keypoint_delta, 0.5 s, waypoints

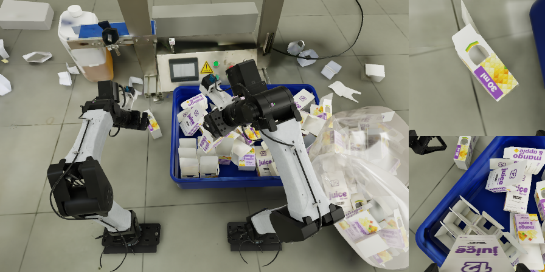R 40 528 352, -43 82 38, 74 9 66, 64. L -250 723 470, 17 89 43, 98 -11 -17, 93. Camera 875, 2 87 49, 100 -2 0

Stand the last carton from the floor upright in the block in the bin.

R545526475545515551569504495 L544512518449503556441490467
